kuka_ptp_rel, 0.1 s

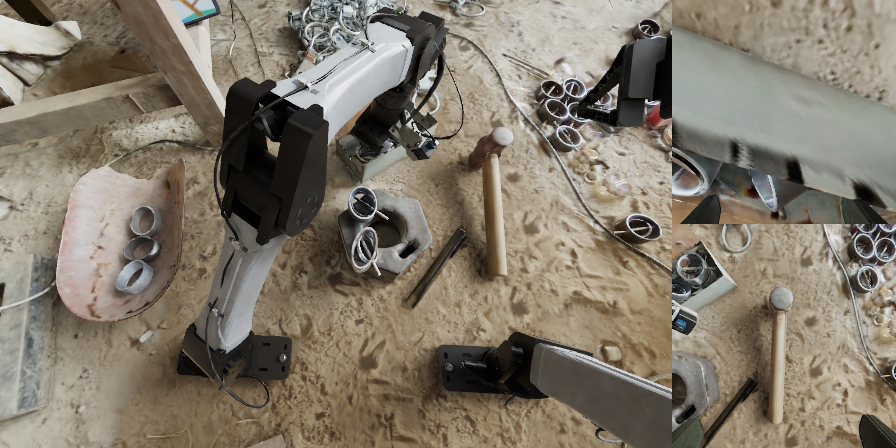R joints -13 77 98 -83 -6 -12, 280 -272 307, 49 1 -87, 2 -100 1, 92. L joints -34 138 127 -70 -12 93, 442 -22 70, 25 8 -96, -79 59 -15, 73. Camera 38 26 542, 38 6 -92, 5 -100 -4

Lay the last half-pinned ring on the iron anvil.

R: GRIP(92.2)
L: PTP_REL {A1 0.08, A2 -1.48, A3 -0.03, A4 -0.57, A5 0.22, A6 -0.52}
L: GRIP(73.2)
